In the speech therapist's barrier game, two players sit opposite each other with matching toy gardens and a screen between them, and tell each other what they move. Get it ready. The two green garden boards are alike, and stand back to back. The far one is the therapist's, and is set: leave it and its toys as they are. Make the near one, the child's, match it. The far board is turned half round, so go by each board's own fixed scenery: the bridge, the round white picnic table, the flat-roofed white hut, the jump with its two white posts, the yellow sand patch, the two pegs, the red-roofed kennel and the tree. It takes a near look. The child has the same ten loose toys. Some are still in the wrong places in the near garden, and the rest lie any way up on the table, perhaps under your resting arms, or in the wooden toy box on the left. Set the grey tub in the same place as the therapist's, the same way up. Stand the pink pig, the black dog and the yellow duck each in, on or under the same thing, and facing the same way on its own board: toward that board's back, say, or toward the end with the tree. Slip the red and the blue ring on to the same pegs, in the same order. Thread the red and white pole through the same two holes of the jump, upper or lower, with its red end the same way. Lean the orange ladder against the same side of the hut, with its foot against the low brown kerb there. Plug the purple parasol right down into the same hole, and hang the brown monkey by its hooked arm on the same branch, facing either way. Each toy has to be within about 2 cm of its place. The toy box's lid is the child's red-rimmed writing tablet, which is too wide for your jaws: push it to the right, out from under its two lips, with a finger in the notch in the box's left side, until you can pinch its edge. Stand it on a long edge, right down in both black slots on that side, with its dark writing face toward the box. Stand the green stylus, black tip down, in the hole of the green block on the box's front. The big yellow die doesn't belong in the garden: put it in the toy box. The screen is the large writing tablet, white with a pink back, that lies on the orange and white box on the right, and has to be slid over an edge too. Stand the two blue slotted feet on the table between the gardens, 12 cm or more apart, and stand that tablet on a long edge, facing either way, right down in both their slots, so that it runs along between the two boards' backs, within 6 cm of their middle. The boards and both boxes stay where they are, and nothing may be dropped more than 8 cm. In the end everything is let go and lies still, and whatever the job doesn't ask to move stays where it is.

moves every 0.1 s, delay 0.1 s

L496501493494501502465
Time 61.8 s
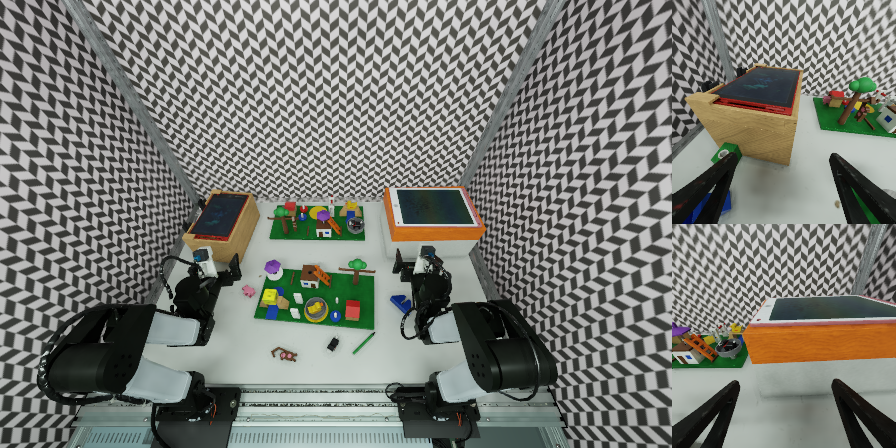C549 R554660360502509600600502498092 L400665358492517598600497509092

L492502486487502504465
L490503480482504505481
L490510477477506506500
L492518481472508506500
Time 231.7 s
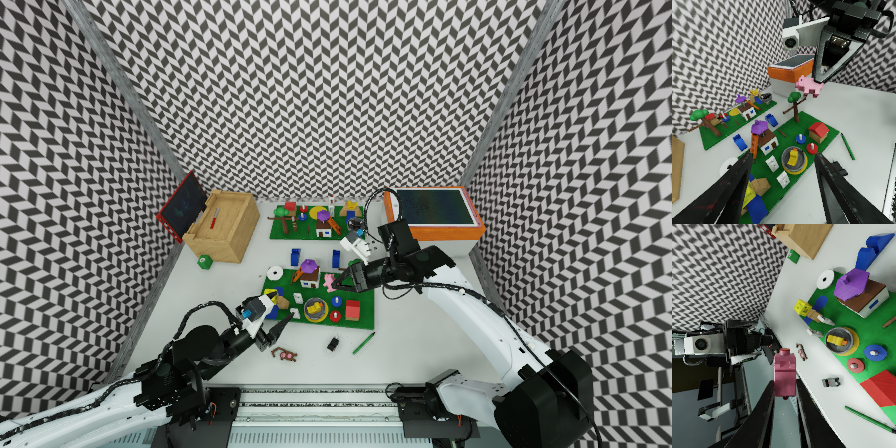C549 R494636319414551500545577545019 L462641311566522572570517431062

R539500519516512488490 L475523512483499514500
R537503517515510488490 L475521511484499512500
R539505515516509486490 L474518510484497509500
R539509512516507484490 L473516509483497507500
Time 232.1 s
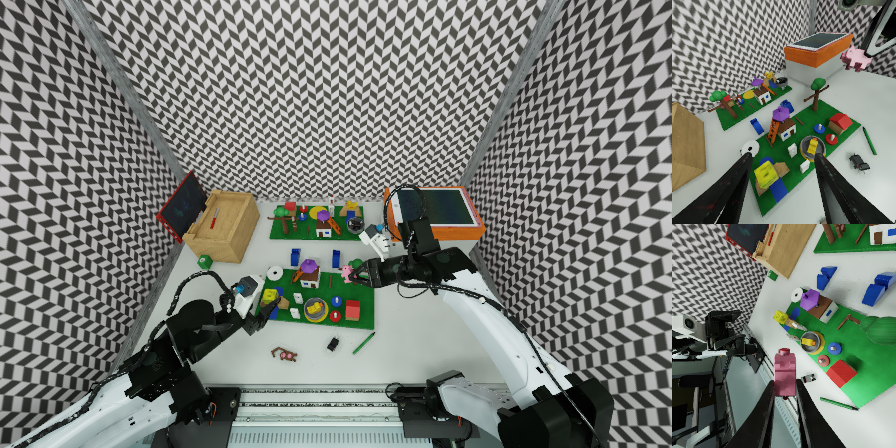C549 R504636324420558515558568546019 L452642319556535575576514437062

R538510510515506485490 L474513509484496506500
R541515506514504482490 L472512509482495503500
R543520504514502480490 L472513507479495501500
R536517502512501482490 L478513502482496500500
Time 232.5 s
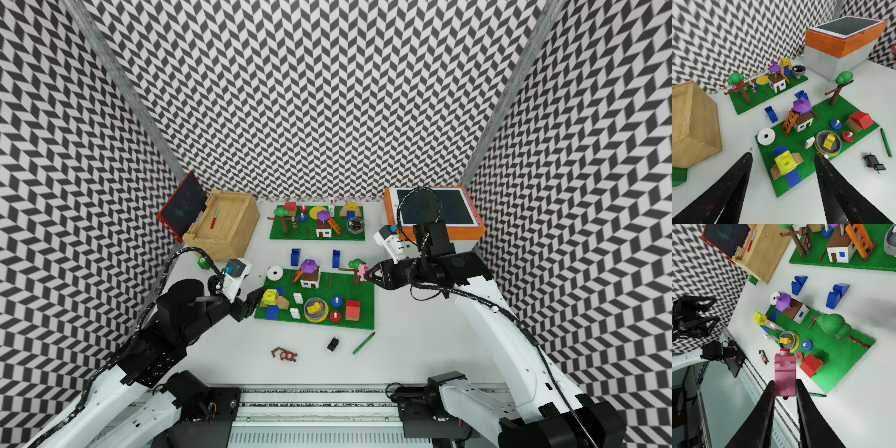C549 R515640326429566526569555548019 L441642327546545577584508446062

R535522498511497480490 L480510504483495498500
R534525495511494478490 L480507506485494497500
R532524495509494480490 L480504508487493497500
R532527492508491479490 L490506502490497498500
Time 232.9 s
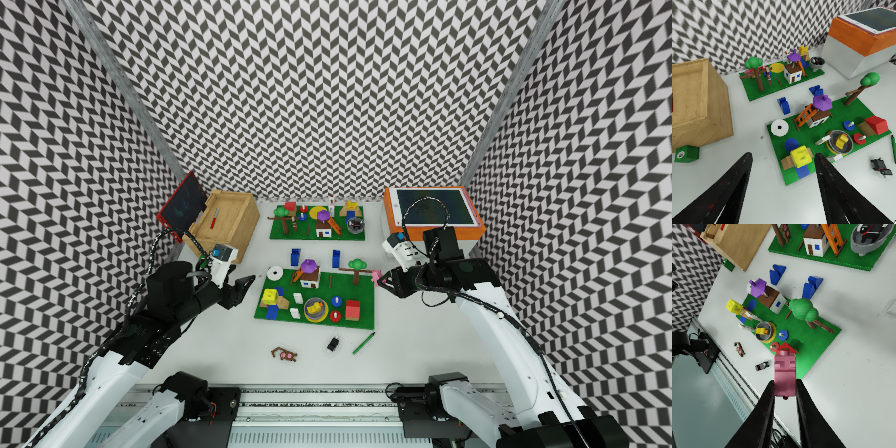C549 R524647325441575530576540552019 L431641332537553576590500456062

R532528490507489478490 L501508493492502499500
R527525490506490481490 L504509491493503499500
R526527487505486481490 L503507491495503499500
R527528484504483480490 L503506492495503500500
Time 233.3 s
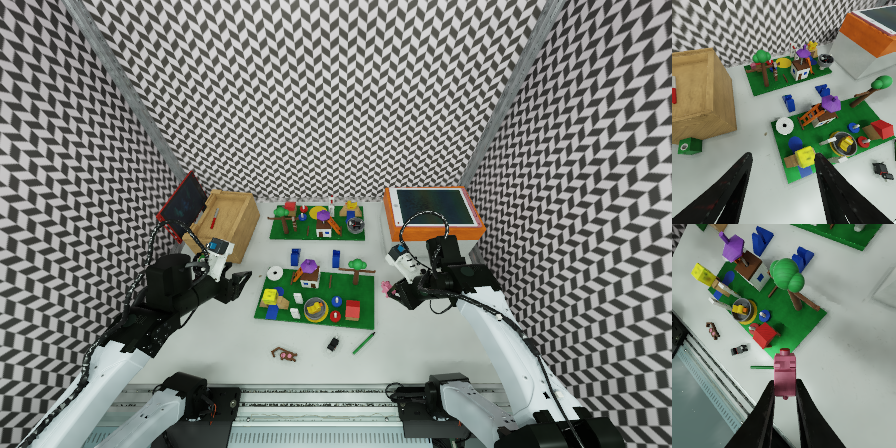C549 R531655321451583527576526559019 L429642334535556575591497459062

R522522488504486484490 L503506492495503500500
R521524485502484484490 L502505494496502500500
R520526483502481483490 L502504496
R521530478500477483490 L501503497
